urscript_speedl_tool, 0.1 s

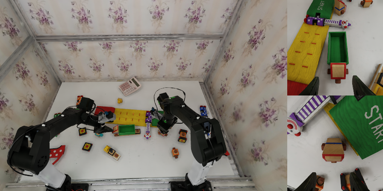R 135 799 425, 0 100 0, 68 0 74, 56. L -176 778 430, 75 66 9, 9 3 -100, 55. Camera 878, 1 76 65, 100 -1 0

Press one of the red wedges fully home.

speedl(in_tool([0.000, 0.000, 0.000, 0.00, 0.00, 0.00]), a=5) # right
rq_move(104) # right
speedl(in_tool([0.029, -0.002, -0.001, -0.02, -0.72, 0.01]), a=5) # left
rq_move(104) # left
